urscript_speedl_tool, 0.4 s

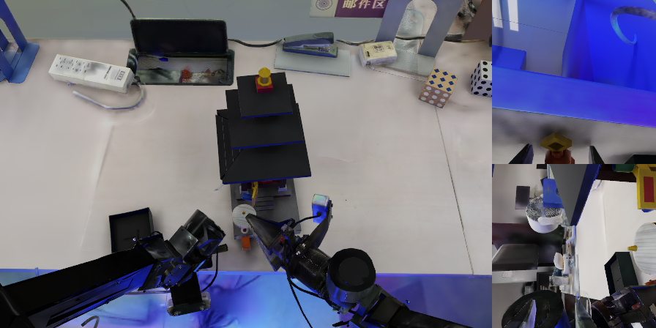R 2 685 268, -75 12 65, 14 99 -3, 26. L -134 848 275, -9 91 41, -98 -1 -20, 39. Camera 862, -1 88 48, 100 1 0

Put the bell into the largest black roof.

speedl(in_tool([0.000, 0.000, 0.000, 0.00, 0.00, 0.00]), a=5) # right
rq_move(178) # right
speedl(in_tool([0.000, 0.001, 0.000, 0.00, 0.00, 0.01]), a=5) # left
rq_move(247) # left
